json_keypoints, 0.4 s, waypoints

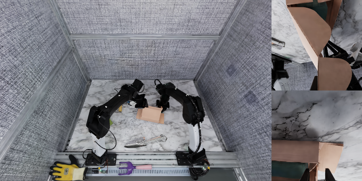R 335 -131 54, -24 11 -97, -20 -98 -6, 23. L 312 -10 170, -2 -62 -79, 97 -22 15, 2. Camera -124 72 881, 64 0 -77, 0 -100 0
{"right": {"points": [363.2, -143.8, 170.3, 339.0, -110.1, 55.7, 330.3, -152.0, 53.2]}, "left": {"points": [314.8, 64.2, 265.0, 323.1, -12.1, 172.1, 301.9, -7.4, 168.9]}}

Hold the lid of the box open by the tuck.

{"right": {"points": [364.4, -143.2, 161.3, 341.4, -112.9, 46.2, 334.5, -145.8, 43.9]}, "left": {"points": [315.5, 64.6, 264.6, 323.0, -11.7, 171.7, 303.7, -7.4, 168.8]}}
